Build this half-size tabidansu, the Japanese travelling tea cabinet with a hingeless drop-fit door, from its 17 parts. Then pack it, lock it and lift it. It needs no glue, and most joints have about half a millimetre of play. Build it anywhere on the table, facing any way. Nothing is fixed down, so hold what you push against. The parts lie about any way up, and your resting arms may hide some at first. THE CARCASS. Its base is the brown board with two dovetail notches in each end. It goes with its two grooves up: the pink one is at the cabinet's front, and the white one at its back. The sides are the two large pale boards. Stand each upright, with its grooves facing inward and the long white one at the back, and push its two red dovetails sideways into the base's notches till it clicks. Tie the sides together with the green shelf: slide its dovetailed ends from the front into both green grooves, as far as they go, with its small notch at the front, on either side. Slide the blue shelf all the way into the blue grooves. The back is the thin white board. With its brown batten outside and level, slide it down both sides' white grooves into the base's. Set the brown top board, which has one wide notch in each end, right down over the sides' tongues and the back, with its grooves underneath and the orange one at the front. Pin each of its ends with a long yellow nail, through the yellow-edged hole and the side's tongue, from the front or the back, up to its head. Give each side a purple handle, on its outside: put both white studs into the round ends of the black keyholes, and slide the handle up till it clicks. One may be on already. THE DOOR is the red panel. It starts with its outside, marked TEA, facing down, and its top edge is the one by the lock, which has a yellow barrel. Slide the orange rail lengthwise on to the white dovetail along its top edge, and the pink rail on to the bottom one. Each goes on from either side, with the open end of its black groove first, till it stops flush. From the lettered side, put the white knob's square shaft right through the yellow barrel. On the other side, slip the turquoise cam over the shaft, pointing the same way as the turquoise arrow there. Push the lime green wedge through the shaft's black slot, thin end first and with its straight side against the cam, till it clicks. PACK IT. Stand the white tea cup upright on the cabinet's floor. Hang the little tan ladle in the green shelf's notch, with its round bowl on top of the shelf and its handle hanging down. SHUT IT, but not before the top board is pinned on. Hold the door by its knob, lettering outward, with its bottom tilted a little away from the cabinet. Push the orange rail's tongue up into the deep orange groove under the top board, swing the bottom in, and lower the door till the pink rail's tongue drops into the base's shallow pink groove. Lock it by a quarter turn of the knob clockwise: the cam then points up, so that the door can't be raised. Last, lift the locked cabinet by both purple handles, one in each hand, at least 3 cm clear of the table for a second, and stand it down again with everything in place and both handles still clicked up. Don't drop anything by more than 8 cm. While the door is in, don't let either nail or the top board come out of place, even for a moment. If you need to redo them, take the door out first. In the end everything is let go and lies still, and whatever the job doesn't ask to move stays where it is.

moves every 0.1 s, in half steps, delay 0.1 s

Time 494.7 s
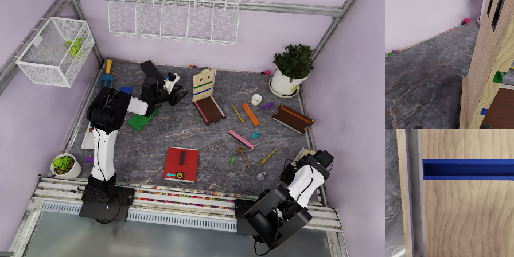C560 R606718308514598516574500433029 L497705418583522552555491417041

R504484504
R504484504
R507484505
R507484505
